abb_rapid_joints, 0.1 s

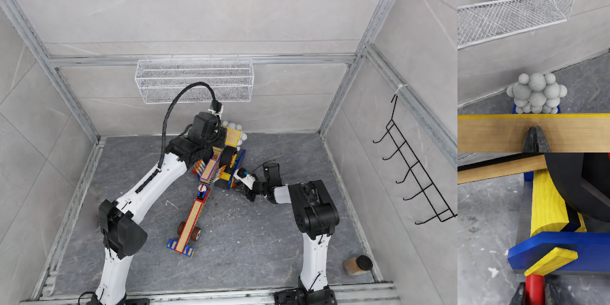R joints 10 122 60 18 -48 -36, 435 -104 18, 34 81 -47, 92 -39 0, 15. L joints -37 125 129 -34 -13 -7, 521 -32 291, 82 -32 -48, -36 -93 0, 0. Camera -67 -30 912, 61 -4 -79, -5 -100 2
T_ROB_R: MoveAbsJ [9.9,121.9,59.9,18.1,-48.4,-36.2], vmax, fine, tool0;
T_ROB_R: g_MoveTo 14.8;
T_ROB_L: MoveAbsJ [-36.9,124.8,128.8,-33.6,-13.5,-7.2], vmax, fine, tool0;
T_ROB_L: g_MoveTo 0.0;

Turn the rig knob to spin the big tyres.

T_ROB_R: MoveAbsJ [10.0,120.6,59.9,15.4,-47.4,-36.6], vmax, fine, tool0;
T_ROB_R: g_MoveTo 40.2;
T_ROB_L: MoveAbsJ [-36.9,123.4,128.3,-30.2,-13.6,-7.1], vmax, fine, tool0;
